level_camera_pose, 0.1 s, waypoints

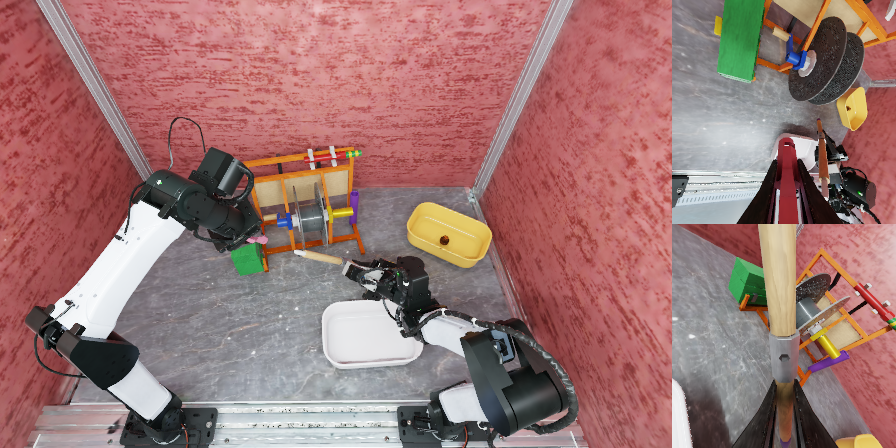R 52 737 464, -69 28 67, 42 -60 68, 16. L -173 583 443, 29 89 35, 80 -43 42, 20. Camera 883, 0 77 63, 100 0 0
R513684366431528567542440568016 L457646361529589535580457542020

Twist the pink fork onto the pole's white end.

R513684366430526567542439567000 L468630345552578534569438536007
